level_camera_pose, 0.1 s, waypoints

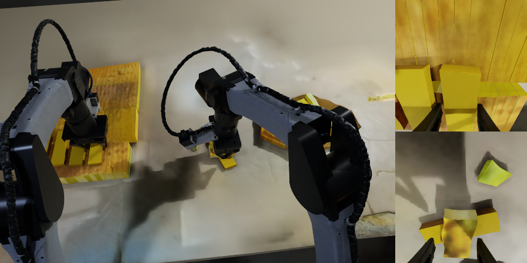R 68 667 371, 1 100 0, -16 0 99, 51. L -274 650 370, 0 100 -1, 100 0 8, 44. Camera 707, 0 84 54, 100 0 0
R517667343501600500484500599051 L432663343500600499600500508044

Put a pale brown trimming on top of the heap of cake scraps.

R517668343500600501486499599052 L432662343500600500600500509044
